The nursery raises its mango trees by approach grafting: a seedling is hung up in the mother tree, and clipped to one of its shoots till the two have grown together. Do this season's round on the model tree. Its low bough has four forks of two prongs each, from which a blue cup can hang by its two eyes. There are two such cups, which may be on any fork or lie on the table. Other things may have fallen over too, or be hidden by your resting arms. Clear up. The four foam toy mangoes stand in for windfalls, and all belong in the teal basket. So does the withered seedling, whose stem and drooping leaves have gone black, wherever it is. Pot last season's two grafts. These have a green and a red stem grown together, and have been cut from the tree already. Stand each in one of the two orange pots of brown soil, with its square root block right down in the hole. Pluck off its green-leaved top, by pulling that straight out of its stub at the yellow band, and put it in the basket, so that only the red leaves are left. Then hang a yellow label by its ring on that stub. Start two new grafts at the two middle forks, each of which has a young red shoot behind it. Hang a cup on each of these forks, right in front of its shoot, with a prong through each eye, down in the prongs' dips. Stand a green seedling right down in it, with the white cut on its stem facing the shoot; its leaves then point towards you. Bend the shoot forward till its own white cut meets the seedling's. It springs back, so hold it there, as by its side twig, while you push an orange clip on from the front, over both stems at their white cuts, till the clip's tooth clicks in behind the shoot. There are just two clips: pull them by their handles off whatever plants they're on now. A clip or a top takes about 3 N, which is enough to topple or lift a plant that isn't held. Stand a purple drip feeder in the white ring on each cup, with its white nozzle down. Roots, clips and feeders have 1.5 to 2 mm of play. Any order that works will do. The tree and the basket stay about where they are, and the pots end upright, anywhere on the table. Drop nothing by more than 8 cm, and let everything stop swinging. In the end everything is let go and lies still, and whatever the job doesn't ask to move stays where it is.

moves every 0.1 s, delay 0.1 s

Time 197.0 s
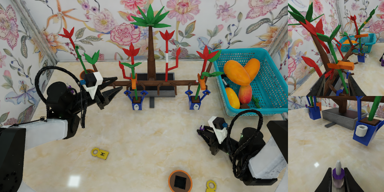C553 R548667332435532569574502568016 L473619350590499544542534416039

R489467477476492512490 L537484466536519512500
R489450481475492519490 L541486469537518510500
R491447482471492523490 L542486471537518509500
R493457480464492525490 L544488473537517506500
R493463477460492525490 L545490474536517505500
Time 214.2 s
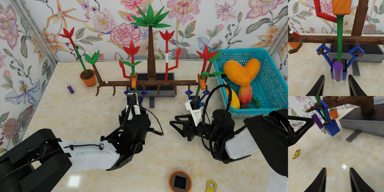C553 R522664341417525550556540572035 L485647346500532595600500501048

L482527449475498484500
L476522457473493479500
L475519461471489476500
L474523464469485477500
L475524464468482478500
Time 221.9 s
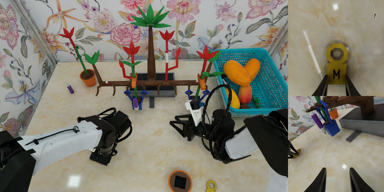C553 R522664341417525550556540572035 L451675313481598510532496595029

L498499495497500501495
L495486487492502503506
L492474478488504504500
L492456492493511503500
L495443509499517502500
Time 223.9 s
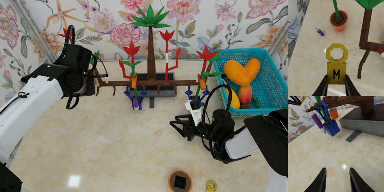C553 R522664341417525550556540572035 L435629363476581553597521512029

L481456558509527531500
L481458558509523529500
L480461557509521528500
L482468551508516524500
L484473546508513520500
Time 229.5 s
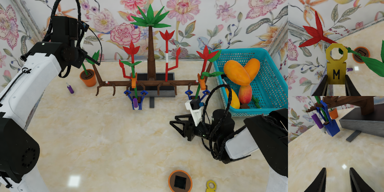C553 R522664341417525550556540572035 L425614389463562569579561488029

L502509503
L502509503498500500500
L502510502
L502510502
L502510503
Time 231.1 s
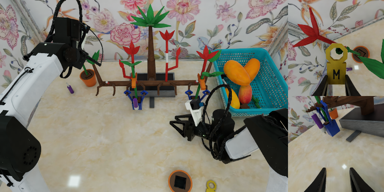C553 R522664341417525550556540572035 L425616389462563568578561487029

L501502500
hold
hold
L501502500
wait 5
L500503505504496494500
L501507509507492488500
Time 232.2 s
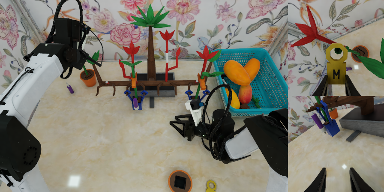C553 R522664341417525550556540572035 L425617389463563568579560488029

L501511510508490486500
L501513509507489486500
L502510509505494491500
L503507511503499496500
L497507511499506504500
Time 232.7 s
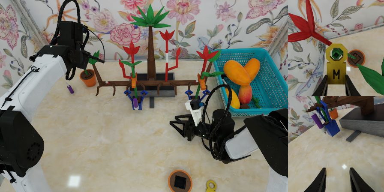C553 R522664341417525550556540572035 L426621392463564568586550500029

L491509510495511510500
L486509508494512512500
L484509506494511511500
L487506505496508508500
L493503504498506505500
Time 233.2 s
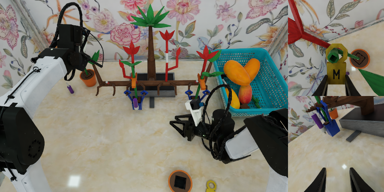C553 R522664341417525550556540572035 L422625394463563568580559489029

L499501504499504502500
L500500503499503501500
L500496501
L501493500500502501500
L501493499
L500493500
L498493499
L498493499
L498493499
L499493500
L499493499
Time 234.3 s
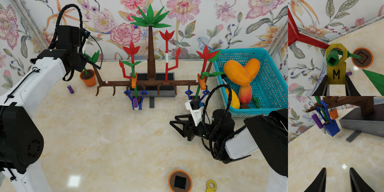C553 R522664341417525550556540572035 L422625394463563568579560487029

L499493500
L499493500
L500493500
L500493500
L500493500
L500493500
R505518476490497491540 L500493500500501500519
R510535451480494481540 L500493500500501500519
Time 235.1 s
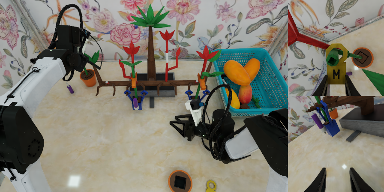C553 R522664340417527550556540572053 L422625394463563568579561487035

R516527425478491476540 L499493500500501500512
R520516411479488474519 L500493500
R522507403484484474510 L500492500
R525506401486482473500 L500492500
R526504405492481473500 L504485487500500500500
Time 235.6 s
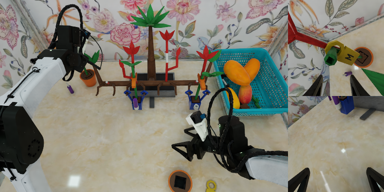C553 R526658314421550536556534576092 L422625394463563568578561487047

R526501411497479472500 L508477474500498500500
R523503421503478474500 L510471469501499500500
R520505430508478475500 L513463469503499500500
R517517443507479477500 L508468479504499500500
R516528453505482479500 L501480487503498500500
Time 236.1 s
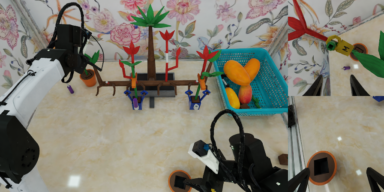C553 R529651287427564524538509592092 L426618387464563569578561487047

R511529470503487483500 L497492491
R507526480502490488500 L496496492
R506519488501494492500 L497495496500499500500
R505513493500497495500 L497494500
R504511495499499496500 L497493500
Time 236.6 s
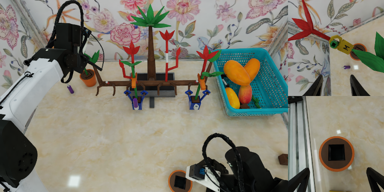C553 R530656281433571520527499596092 L426618386463563569578561487047

R504510494498499496500 L498493500
R503506495498500497500 L498493500
R503502497497500498500 L498493500
R503503497497500498500 L498493500
R502503497497500498500 L499494500
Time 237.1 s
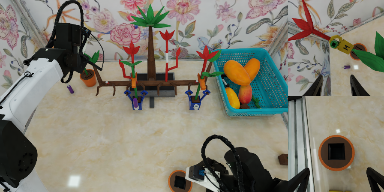C553 R531656281433572520527498596093 L426618386463563569578561487047

R501501496 L499496500
R501501497 L499498499
R502501497
R502501497
R502501497 L499498500
R502502497497500499500 L499498500
R502502497497500499500 L499498500
R501501497
R501501497
R501501497
R501500497
R489504505501502502500
R478509514504504505500 L500499499500500500500
R473519513503503504500
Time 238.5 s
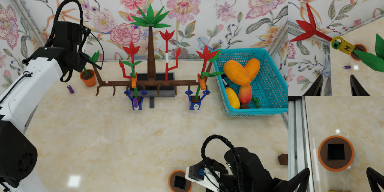C553 R528656282432570521527496596093 L426617386463562569579561487047

R475527509500503502500
R481528504497502499500
R486528499496501497500
R492519499497502498500
R496510500
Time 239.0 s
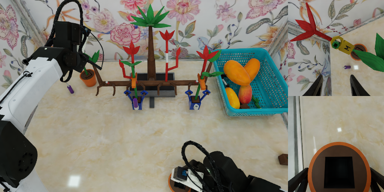C553 R522668282435574517526500597093 L426617386463563569578561487047

R499504501
R500504500
R501503500499501499500
R501501500500500499500
R501501500
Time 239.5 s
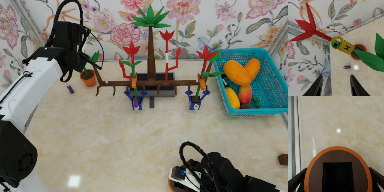C553 R521668283434573519527499596093 L426617386463563569578561487047

R501502500
R501502500
R501502500
hold
R501502499
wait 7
R501501499499500499495
R501501499499500499495
R500500500499500500492
R500499500500500500492
R499499501500500500492
R499498501500500500492
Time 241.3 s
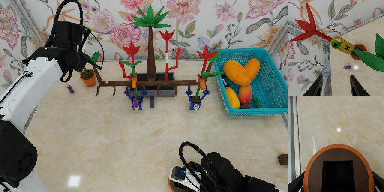C553 R521668283435574518527500596080 L426617386463563569578561487047

R499498501500500501492
R499498501500500501492
R499497501500500501492
R499497501500500501495
R498497501500500501495
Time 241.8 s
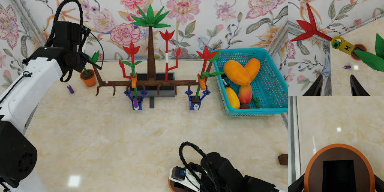C553 R521668283435574518527500596076 L426617386463562569579561487047

R505492495497500497506
R511487490494500493500
R502466495496498495500
R488446504500496501500
R462447519499493501500
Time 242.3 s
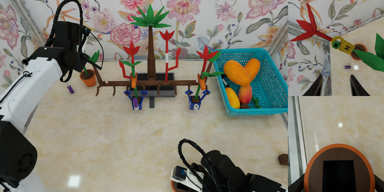C553 R522662282440579515527503596076 L426617386463562569579561487047

R444459528495491498500
R433480534492490496500
R432493535492491496500
R433492534495491501500
R429488536498491505500
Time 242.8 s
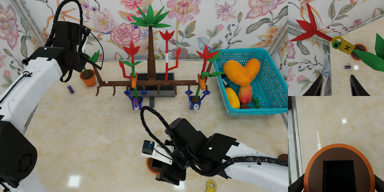C553 R500655298447585503520509598076 L426617386463562569579561487047

R427490537499491507500
R428493536499491507500
R428495536500491509500
R428495536502491510500
R429496535503491512500
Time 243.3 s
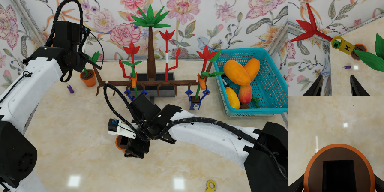C553 R472657318443582500512508599076 L426617386463562569579561487047

R429497535504491513500
R436497531506492515500
R443496528507493515500
R463505515504495512500
R476511507502496509500
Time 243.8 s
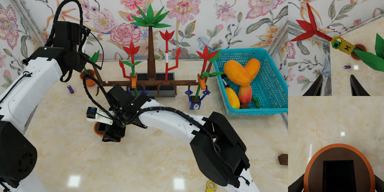C553 R451662332435576503506502600076 L426617386463562569579561487047

R487513500501496507500
R490513498500497506500
R492516496499497505500
R494518494499497504500
R494512495499497504500
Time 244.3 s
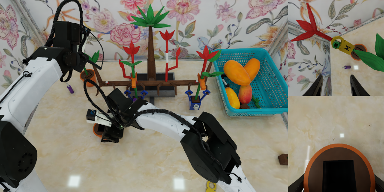C553 R450669333434575503506501600076 L426617386463562569579561487047

R495509494498497503500
R497509494498497502514
R497509494498498501513
R497509494498498501508
R498510493497498501500
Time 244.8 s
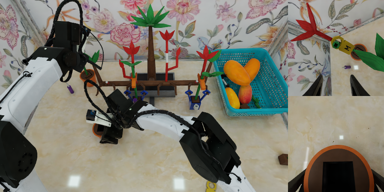C553 R449668333432574503505500600088 L426617386463562569578561487047

R499511493497498500500
R499511493497498500500
R500504498498499501500
R500497503500500501500
R500497502
R500498502
R500498502
R500498502
R500498502
R500498502
R500498501
R499498500
R499498500
R499498500
R499498501
R500498501
R499498501
R510491496498498501500
R520484491496497500500
R530476491496498499500
R535465495498499499500
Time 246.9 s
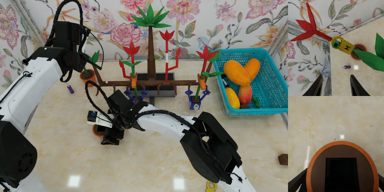C553 R453669331434575500504503600088 L426617386463562569578561487047

R537457500502501498495
R539458500505503496495
R544453494506504494492
R549448490507505494492
R552440492507506496492
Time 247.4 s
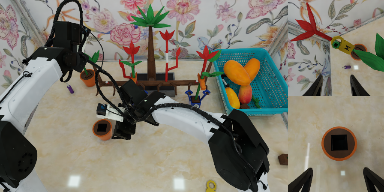C553 R467652330437577507507497600078 L426617386463562569578561487047

R553436497507506498492
R551431503506507502492
R549430506505506505492
R550436507503507506492
R550437508503507507492
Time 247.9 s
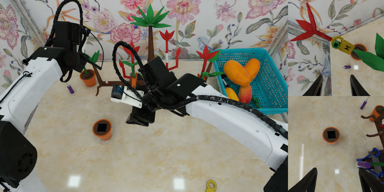C553 R483627332435574520516488598065 L426617386463562569578561487047

R549436509503507509492
R549435509503507511492
R550436510501508514492
R550438510499509516492
R552442510497508518492
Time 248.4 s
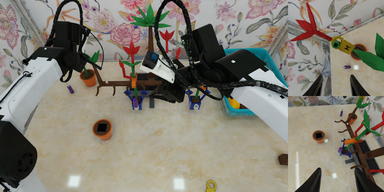C553 R507602340431563535533485593049 L426617386463562569578561487047

R552445510496508520492
R556452511496507522492
R557456512495506523492
R559470518495504525492
R560480523496501526492
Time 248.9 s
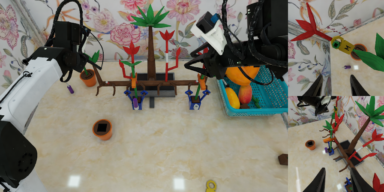C553 R534587350425547546551497586035 L426617386463562569578561487047

R561496526498498526492
R561510528500496525495
R546538524498493521500
R532554519498490518500
R502552506498487513500
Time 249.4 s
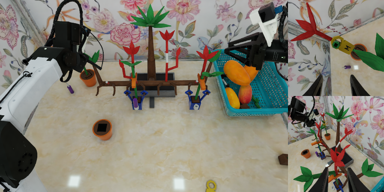C553 R561595361418527550554513583027 L426617386463562569578561487047

R479544497499485510500
R473526492501487507500
R475514491501490506500
R486506494500493504500
R494504496499496504500
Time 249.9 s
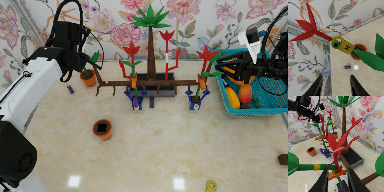C553 R555607361411522539543518588027 L426617386463562569578561487047

R497502497498497503500
R497503497498498503500
R500500498500499501500
R502496499501500500500
R502496498
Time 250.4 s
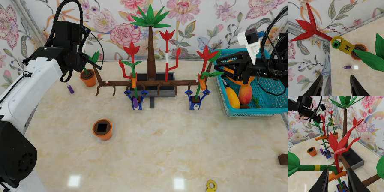C553 R554607361410521539543517589027 L426617386463562569578561487047

R501496498
R500496498
R500496498
R501496498
R501496498
R500496498
R500496498
R500496498
R500496498
R500496498
R500496498
R501496499
R493495502501501500500
R484495506502502500500
R478503510500502500500
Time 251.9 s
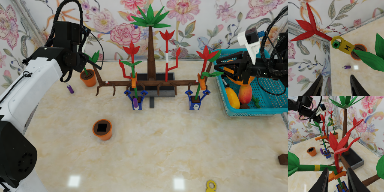C553 R554607361410521539543516589027 L426617386463562569578561487047

R473513510498501500500
R476513508497500500500
R481514506497500500500
R489513505496501500500
R494513504496501500500
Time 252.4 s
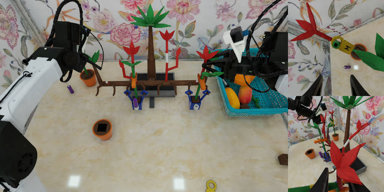C553 R545607364410521538542514590027 L426617386463562569578561487047

R498513503496501500500
R499513502496501501500
R500508502497501500500
R502503502499501500500
R502503501
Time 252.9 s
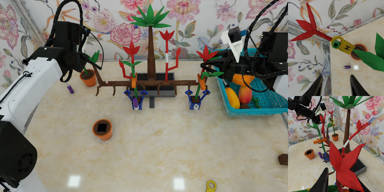C553 R544608364410521539542514590027 L426617386463562569578561487047

R501503501
R501503501
R501503501
R501503501
R501503501
R501503501
R501503501
R500504501
R500503501
R501503501
R501503501
R501503501
R500503501499501500473 L512499490500503496487
R501503501499501500473 L523498480501506491487
R501503501499501500490 L537492465504510486492
R501503501499501500492 L550483457507514483500
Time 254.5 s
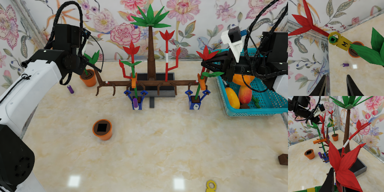C553 R544608364410521539542514590009 L429618380467565569581557484035

R501503501499501500492 L558479451509517481500
R501503501499501500492 L560479449510518480500
R501503501 L560485448509519480500
R500503501 L561488447508521479500
R498490497498500500492 L562488447508522478500
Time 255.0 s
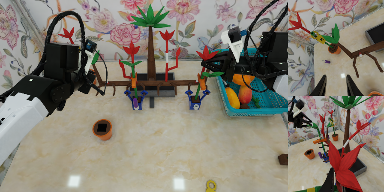C553 R544608364410521539542514589009 L448611354497562579586542471034

R496476493497499501492 L562486447509524478500
R496467491498498501492 L562486448509525478500
R495460489500496502492 L563486450508525479500
R496465491499496502492 L559492462506523482500
R496471493497496502492 L556498472503521485500
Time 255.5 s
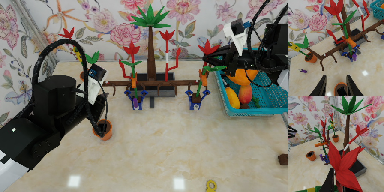C553 R545600364410522539543516589009 L469606330535550579582525448034

R496470493496497502492 L544508487500515491500
R496472494495497503492 L536514495498511495500
R496474494494497503492 L523509501498507496500
R496475494494497503492 L515505503499504497500
R498476499493500502492 L510501502500503497500
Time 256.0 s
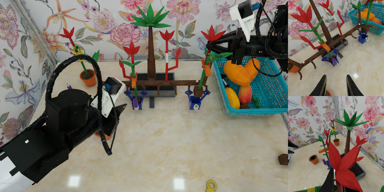C553 R544587364410521539543516589009 L479610326547549573576519438034

R500477503492504501492 L508499502500503498500
R501471504491514499492 L506499501500502499500
R502467504490523498492 L503497502500501500500
R487472499490528501492 L503497502
R473471492492530504492 L504497501
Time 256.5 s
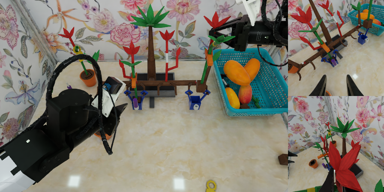C553 R544579366418528551557524579009 L479609326547549573576519438034

R456482483495529509492 L504497501
R448492485496528514492 L504497501
R448507489496527520492 L504496501
R450510495498527524492 L505496501
R452514494499525526492 L504496501
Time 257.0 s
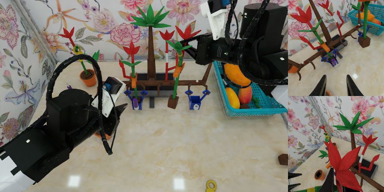C553 R518587355430529565571539558009 L479610326547549573576519438034

R453511490500522528492 L505496501
R459509490501518526492 L505496501
R464509491501515523492 L505496501
R476501497502512518492 L505496501
R483501500502509514492 L505496501
